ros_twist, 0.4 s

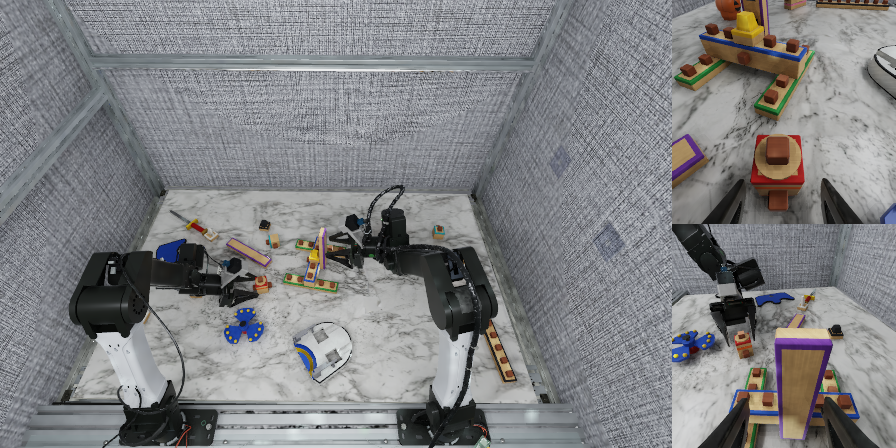R 407 -54 129, 16 97 -20, 99 -16 -1, 53. L 340 167 28, 18 -89 -42, -98 -20 1, 53. Camera -128 -60 869, 64 -1 -77, 0 -100 1

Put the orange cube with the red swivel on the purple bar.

right_twist: {linear: {x: 0.005, y: 0.022, z: -0.005}, angular: {x: 0.00, y: -0.01, z: 0.00}}
right_gripper: {position: 0.054}
left_twist: {linear: {x: 0.006, y: -0.019, z: -0.010}, angular: {x: 0.00, y: 0.00, z: 0.00}}
left_gripper: {position: 0.053}
